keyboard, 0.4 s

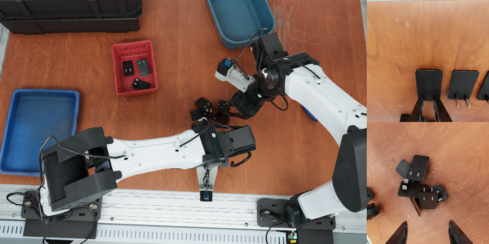R 151 789 261, -39 92 -3, 60 28 75, 52. L 75 825 135, 10 99 13, -99 9 4, 15. Camera 855, 2 96 26, 100 -2 0

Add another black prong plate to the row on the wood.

R> d1 x1 L> d1 r2 w1 z14
